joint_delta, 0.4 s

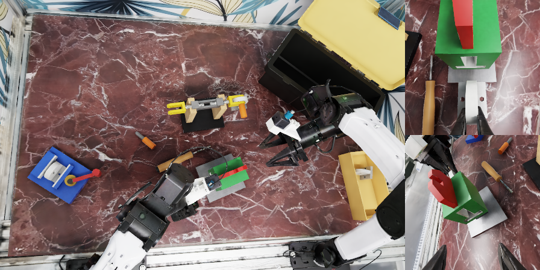R joints 11 111 82 -78 -55 -74, 277 -113 135, -33 78 -54, 85 -1 -53, 59. L joints -39 65 36 -26 17 25, 193 86 102, 23 -58 -78, -94 -35 -2, 12. Camera 153 197 857, 23 -18 -96, -4 -98 17

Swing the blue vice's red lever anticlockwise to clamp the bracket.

R499496412605457153501 L492511508516496491488
